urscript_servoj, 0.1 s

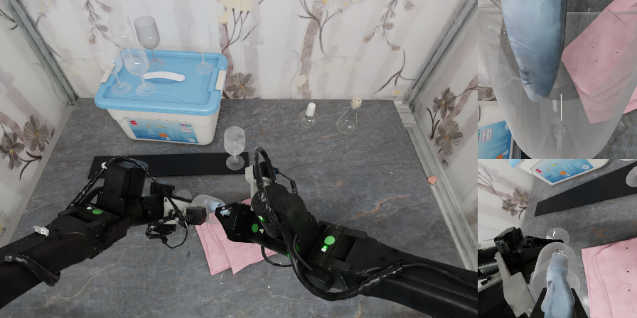R joints 54 81 46 4 0 55, 249 35 165, 51 69 -52, 21 -68 -70, 21. L joints -21 78 37 -4 25 76, 301 120 102, 45 -61 -65, -79 6 -60, 7. Camera -6 -2 712, 58 2 -81, 2 -100 -1
servoj([0.9408, 1.4161, 0.8013, 0.0719, 0.0044, 0.9622]) # right
rq_move(198) # right
servoj([-0.3725, 1.3621, 0.6399, -0.0757, 0.4313, 1.3242]) # left
rq_move(237) # left

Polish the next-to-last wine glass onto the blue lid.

servoj([0.9707, 1.4099, 0.7893, 0.0664, 0.0154, 1.0601]) # right
rq_move(255) # right
servoj([-0.3726, 1.3598, 0.6434, -0.0630, 0.4238, 1.3131]) # left
rq_move(255) # left
